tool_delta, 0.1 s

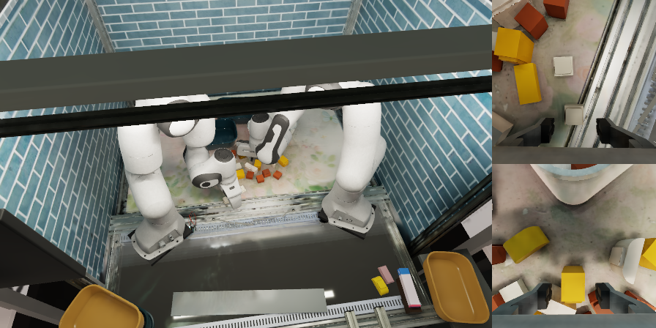R 58 1140 859, 0 100 0, 99 0 -17, 52. L -80 1140 669, 0 100 0, 45 0 -89, 51. Camera 1191, 0 81 59, 100 0 0

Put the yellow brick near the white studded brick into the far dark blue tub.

R502498512500500500499 L505500517500500500502
